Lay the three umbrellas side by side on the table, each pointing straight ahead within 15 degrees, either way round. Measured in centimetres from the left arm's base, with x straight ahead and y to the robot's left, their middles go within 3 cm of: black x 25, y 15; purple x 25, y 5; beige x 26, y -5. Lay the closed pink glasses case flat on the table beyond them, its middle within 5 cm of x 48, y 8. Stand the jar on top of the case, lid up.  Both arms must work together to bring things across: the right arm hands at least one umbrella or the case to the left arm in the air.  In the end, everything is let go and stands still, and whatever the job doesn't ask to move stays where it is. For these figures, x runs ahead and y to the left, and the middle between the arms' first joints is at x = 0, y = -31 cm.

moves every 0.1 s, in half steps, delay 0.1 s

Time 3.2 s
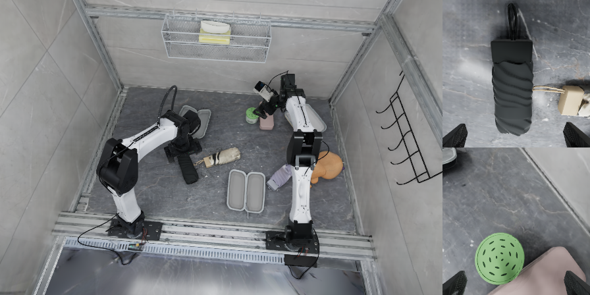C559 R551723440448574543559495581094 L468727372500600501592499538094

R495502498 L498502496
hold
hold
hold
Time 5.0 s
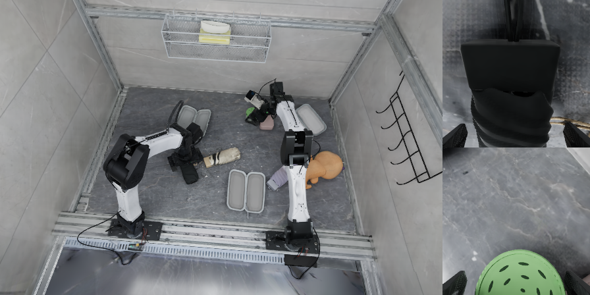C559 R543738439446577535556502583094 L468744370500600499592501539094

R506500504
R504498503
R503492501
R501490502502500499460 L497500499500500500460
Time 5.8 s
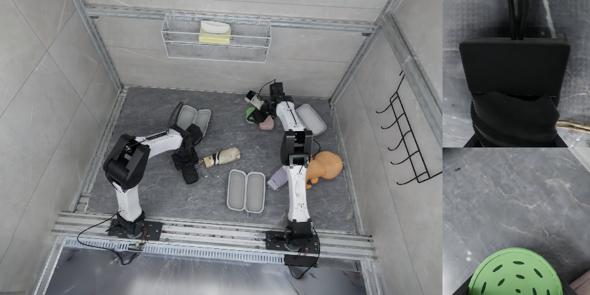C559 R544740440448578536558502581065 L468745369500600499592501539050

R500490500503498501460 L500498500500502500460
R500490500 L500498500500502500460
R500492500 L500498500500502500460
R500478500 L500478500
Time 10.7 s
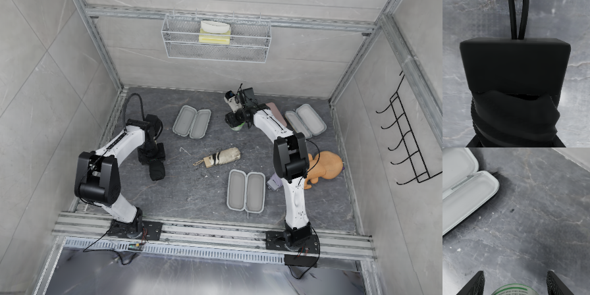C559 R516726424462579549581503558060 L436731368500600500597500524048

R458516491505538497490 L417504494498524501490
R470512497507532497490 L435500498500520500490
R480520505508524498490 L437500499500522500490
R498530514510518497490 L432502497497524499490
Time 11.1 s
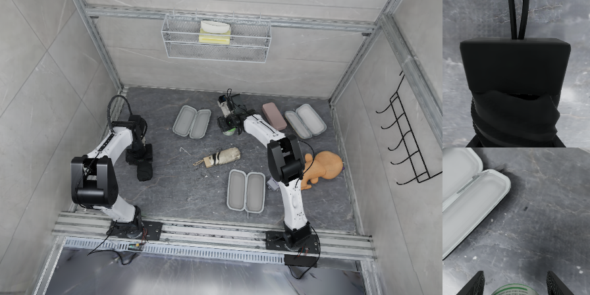C559 R508729420468580552587504548060 L424731367500600501599500517048

R505546515509514496490 L418502495497524499490
R508542516509510496490 L436502496497520499490
R507540519509508496490 L440502496497524499490
R508540521507508497490 L435502498497526499490
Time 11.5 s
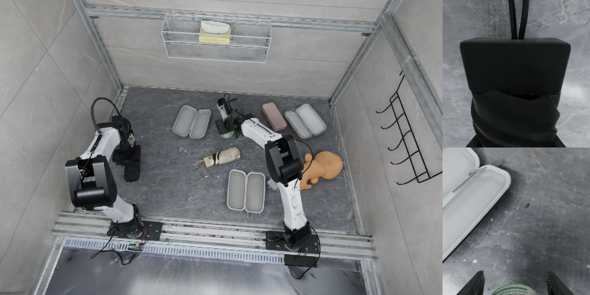C559 R508732419470579554589504545060 L412731367499600501600501510048

R507546519506506495490 L420502499499526498490
R508548516504506494490 L436502502499520498490
R509548514503506492490 L436512506499522498490
R511548513501506493490 L434522510499524498490
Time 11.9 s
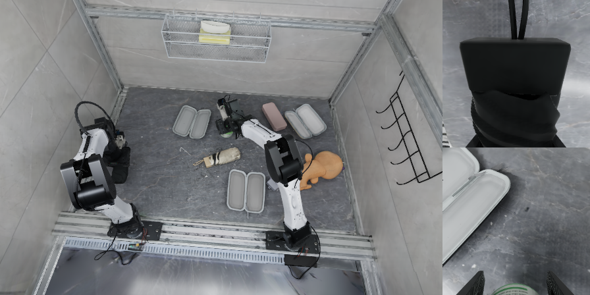C559 R507733420469577556590504544060 L401731364499600500600501502048

R510546511501506493490 L425528510499522498490
R512548510501506493490 L440548514501516497490
R512546510500506491490 L463564520502514499490
R510542506498504492490 L483568519502510499490
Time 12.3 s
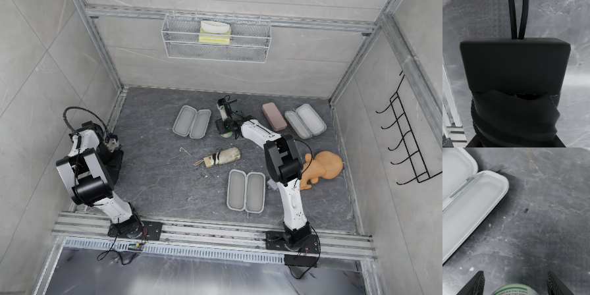C559 R507734421470577557590503544060 L391736364499600499600501495048

R507524505500504496490 L493568512502506499490
R502502504 L494546510
R500492504 L493528512
R499492503 L493516512
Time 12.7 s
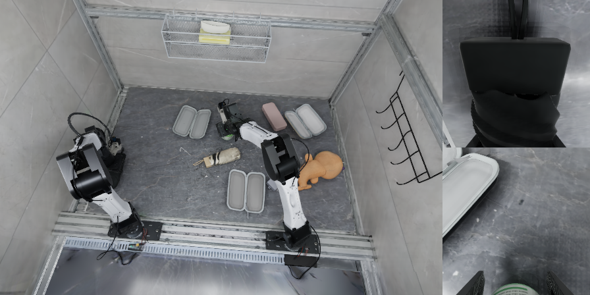C559 R509739421474578557591500542060 L390743364499600499600501491048

R498494501 L495516507
R499494498 L496516502
R499496498 L498516501
R499496498 L500512500
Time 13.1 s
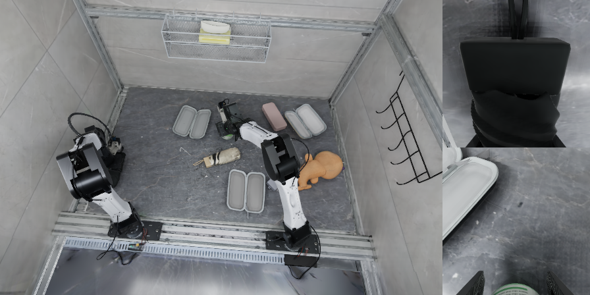C559 R509739422474578557591500542060 L389744365498600501600502491048

R499496498 L501506502
R499496498500498500535 L501500502499500498533
R499496498500498500535 L501500502499500498533
R499496498500498500530 L501500502499500498528
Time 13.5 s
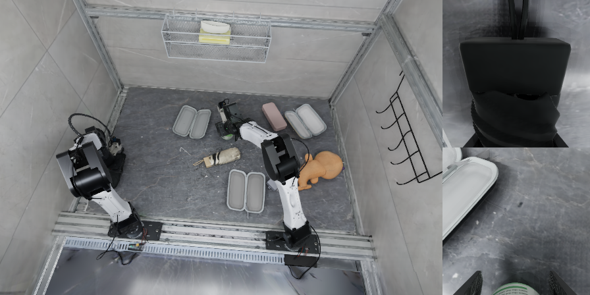C559 R509739422474578557591500542078 L389745365499600499600501491066

R499496498
R499496498
R499496498
R501496497
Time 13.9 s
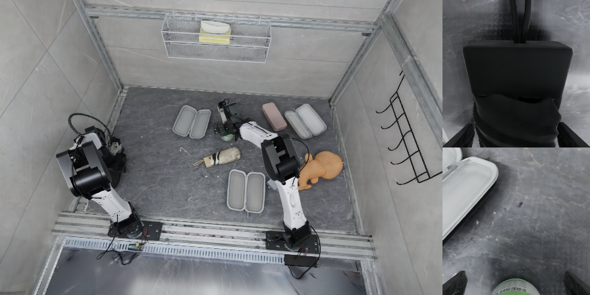C559 R509739422474578557591500542093 L389745366499600500600501491080

R502476499 L502476499
R502456499 L501450497
R502428495 L501416497500500500513
R503402496 L504390494500500500513
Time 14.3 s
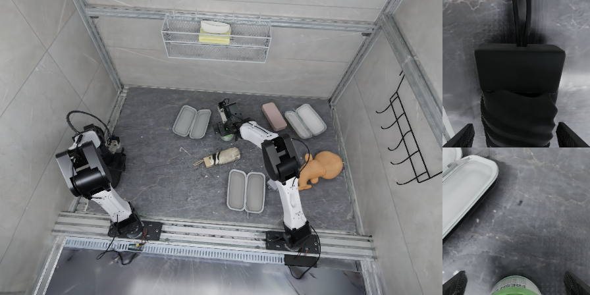C559 R509738421474578556591500542093 L389742367499600500600500491083

R508396485 L507380488500500500508
R516404470 L509384482
R516444470 L514426473494500496500
R511480477 L515462471491500495500
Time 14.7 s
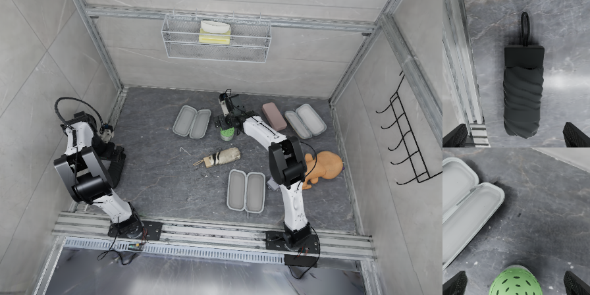C559 R509724420473576559591501542093 L387726369498600503600503491093

R508512485493500495500 L514486473493500495500
R506526486490500494500 L509490482
R506522488491500495500 L506490488
R503520492494500496500 L505490493
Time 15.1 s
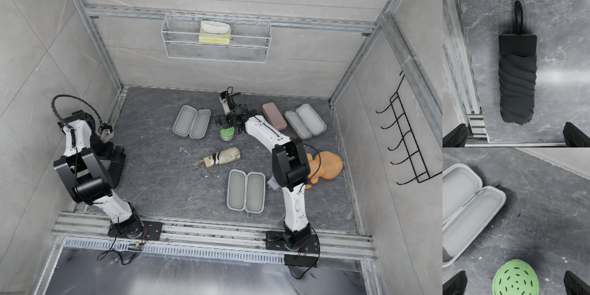C559 R510719418472576559591501542093 L389723367500600499600500491093

R502516495 L504490494
R501514497 L503492496
R501512497
R499512498
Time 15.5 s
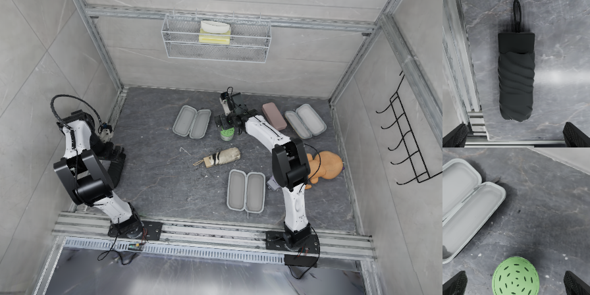C559 R511720418473577558591501542093 L389721366500600500600500491093

R499510498
R500508500
R498506501
R498506501
R498506501
R498506501
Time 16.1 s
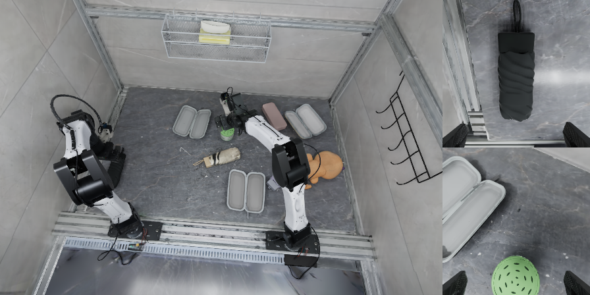C559 R511720417473577558591501542093 L389721366500600500600500491093

hold
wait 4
R528498513499502498500
R557498526
R553498523
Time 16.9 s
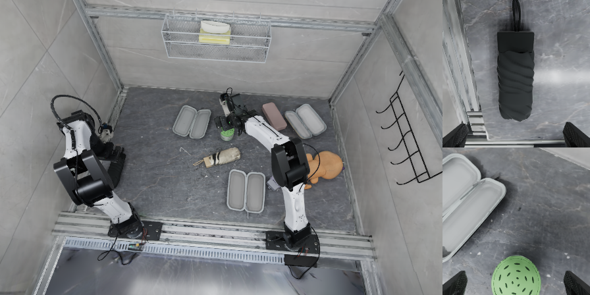C559 R511721417474578557591500542093 L389721366500600500600500491093

R568496531498504496500
R571494532500502496500
R572492534498502496500
R581488539
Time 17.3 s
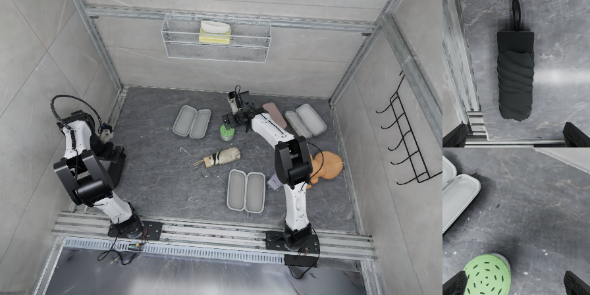C559 R522723421478579557592498539093 L389721366500600500600500491093

R584486541501502497500
R580486537500500496500
R577488536498500496500
R577490536498500496500
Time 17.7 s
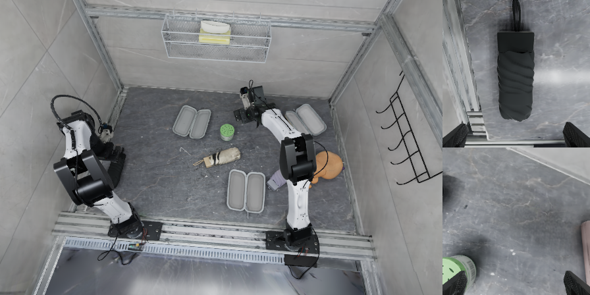C559 R534722427481580557593496536093 L389721366500600500600500491093

R578490533
R583492533498500496500
R583492533498500496500
R578492533498500496500
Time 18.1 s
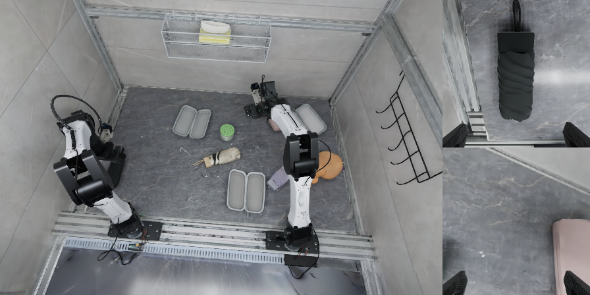C559 R548722434485581557594493534093 L389721366500600500600500491093

R577498530496500497500
R570504526
R561506521496498497500
R550506516
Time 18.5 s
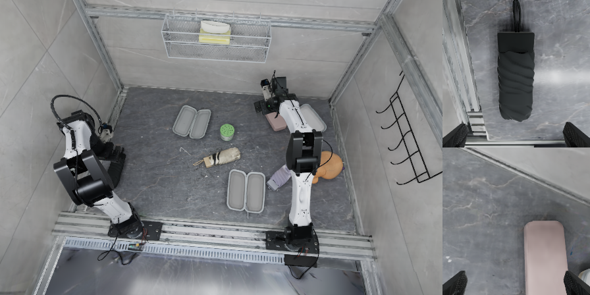C559 R560723439488581557594491532093 L389721366500600500600500491093

R539506512
R529504510500498500500
R527502509
R525500510
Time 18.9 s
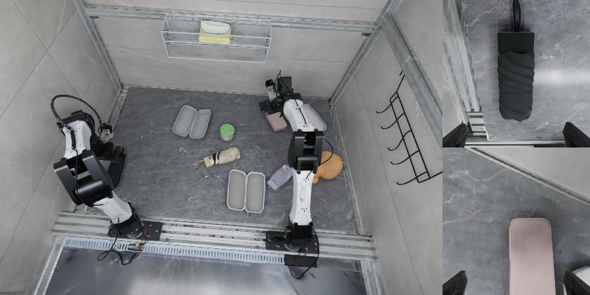C559 R565726441490582556594490532093 L389721366500600500600500491093

R523498511
R523496511
R523496511503500501500
R521494512
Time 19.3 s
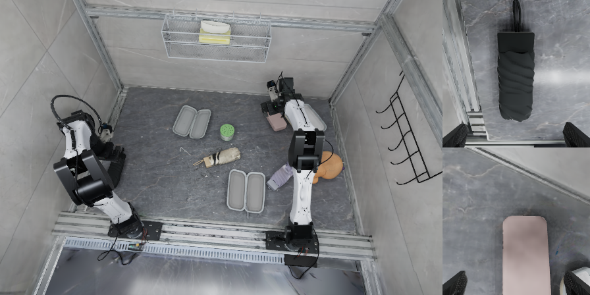C559 R568728442490583555594490532093 L389721366500600500600500491093

R518492509
R513490509
R512488507
R510488506
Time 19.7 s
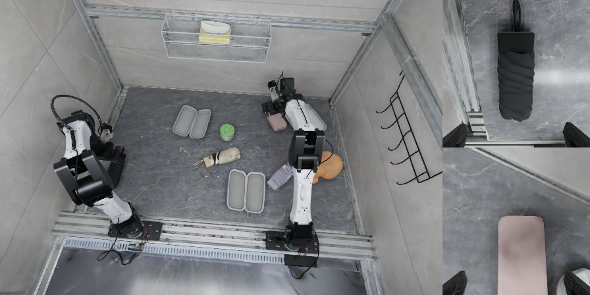C559 R569729442491583555594489532093 L389721366500600500600500491093

R512488506
R512488506
R509490505
R504496500
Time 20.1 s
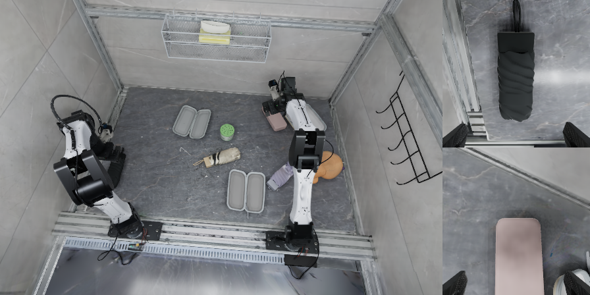C559 R570727443491582556594489532093 L389721366500600500600500491093

hold
R496502497
R496502497
hold
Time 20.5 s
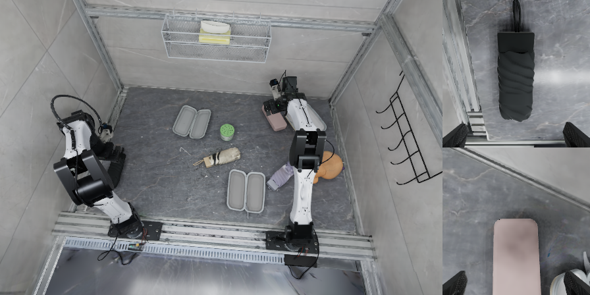C559 R570727443490582556594490532093 L389721366500600500600500491093

hold
hold
R495522518505496502500 L529500504498508501500
R492544535511494504500 L559500507500516500500
R493546537511492504500 L561500506501518502500
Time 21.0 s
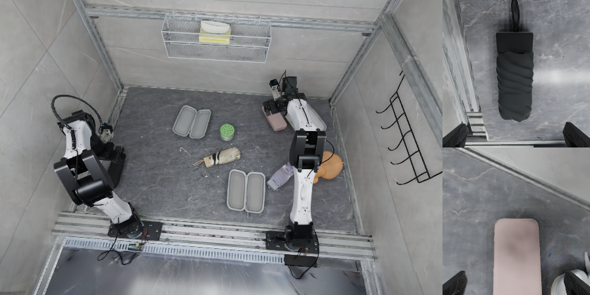C559 R570728444489582557594490532093 L391722366501600499599499489093

R495548540511494504500 L565494506502518504500
R496538542510496502500 L567490510504516503500
R496532551512498501500 L577490512504518503500
R499512543512500501500 L555492509504512503500
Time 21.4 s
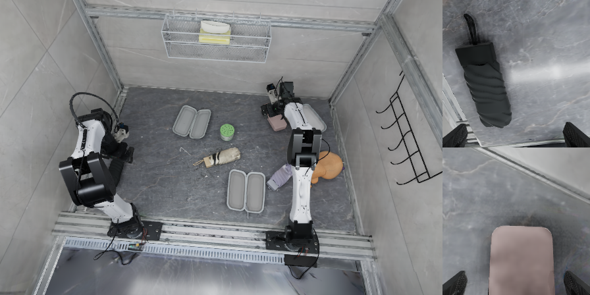C559 R569739448486581557593492535093 L403722368501600498597499476093

R498506537512500501500 L554492507504512503500
R497504530509500500500 L559492507504512503500
R496506538509500500500 L578494509504518503500
R496506529507500501500 L557492508504512503500
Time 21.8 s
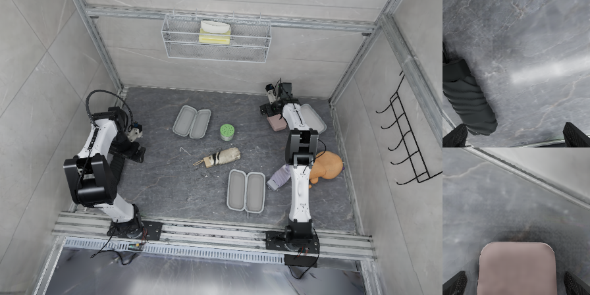C559 R569742452486580558593491535093 L413722369501600498594499467093

R498504514 L553492508504510503500
R500500504 L558492510504512503500
R498494505 L576492514504518503500
R497494504 L556492515504514503500
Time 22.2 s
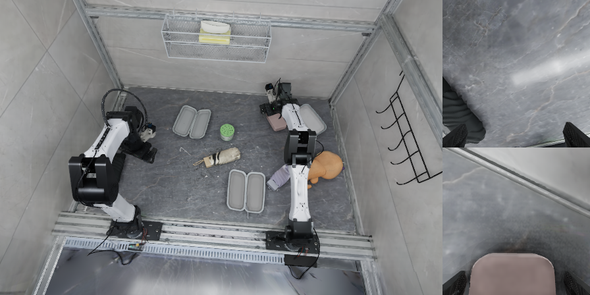C559 R569744455486579560593490535093 L426722369501600498589499455093

R497494504 L554492520504512503500
R499496503 L559494520504512503500
R500496504 L578496522504518503500
R500496504 L558496519504514503500
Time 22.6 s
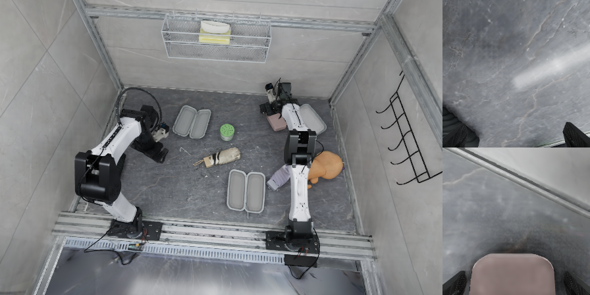C559 R569743455486579560593490535093 L435722371501600499585499447093

R499496503 L556496519504512503500
L561494521504514503500
L578494524504518503500
L560494518502514504500
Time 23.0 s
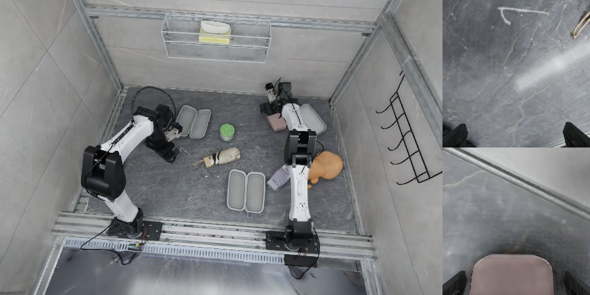C559 R569743455486578560593490535093 L449722373501600499577499437093

L554496516502512504500
L561494515502514504500
L576496519502518504500
L560498513500516504500
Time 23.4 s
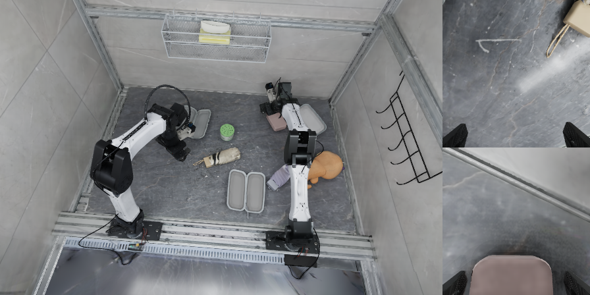C559 R569743455486578561593490535093 L460722375501600500570499429093

L554498511500514504500
L557496512500516504500
L574496515500520504500
L558498510500518504500
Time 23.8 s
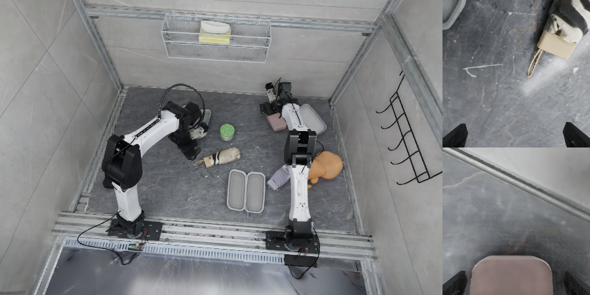C559 R569743455486578561593490535093 L471722377501600500563499422093

R500498500500500500460 L555502509500518504500
R500498500500500500460 L557502508498520505500
R500498500500500500460 L576500514500524504500
R500498500500500500460 L557502508500520504500
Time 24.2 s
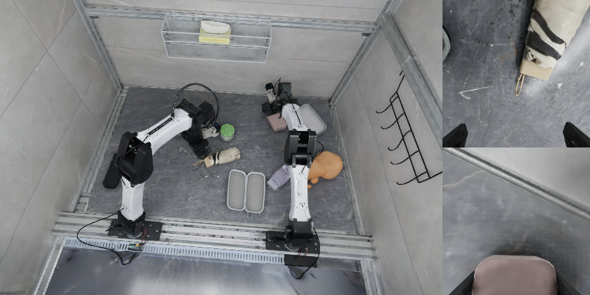C559 R569743455486578561593490535069 L481722378501600500556500417093

R500498500500500500460 L555508502498520505500
R500498500500500500460 L555510504498520505500
L571512513500524504500
L578520509500526504500
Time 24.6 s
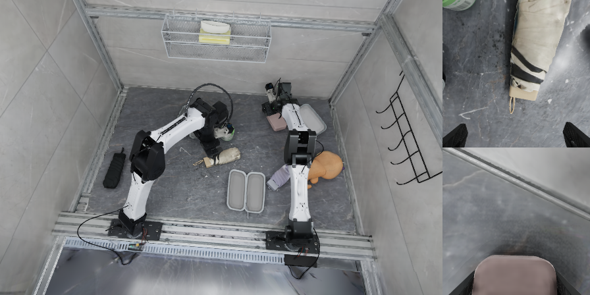C559 R569743455486578561593490535069 L494722380502600501546500411093

L578522505499528507500
L548516503497520508500
L518510500497512508500
L490504494495506509500
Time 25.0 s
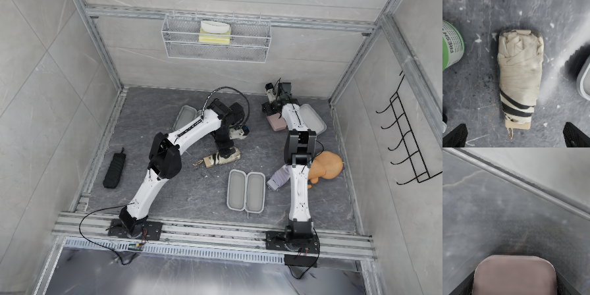C559 R569743455486578561593490535069 L507725382503600502535501406093

R497482499 L488500497499502507500
R495466498 L492500502
R488448493 L493500503
R482434491 L494500505
